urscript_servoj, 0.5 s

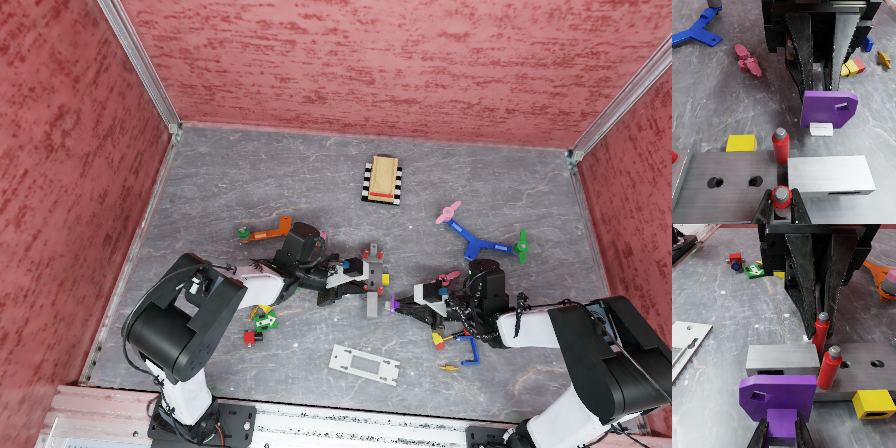R joints 16 107 28 33 -65 -43, 251 -76 42, 4 95 -31, 100 -3 1, 15. L joints -26 109 44 19 54 40, 283 12 48, 0 -90 -43, -100 0 0, 11. Camera 25 54 827, 47 3 -88, 8 -100 1
servoj([0.2802, 1.8597, 0.4904, 0.5722, -1.1319, -0.7590]) # right
rq_move(215) # right
servoj([-0.4608, 1.9082, 0.7756, 0.3247, 0.9498, 0.7043]) # left
rq_move(226) # left

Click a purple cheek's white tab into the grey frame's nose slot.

servoj([0.3061, 1.9658, 0.4809, 0.7612, -1.1887, -0.6970]) # right
rq_move(255) # right
rq_move(255) # left
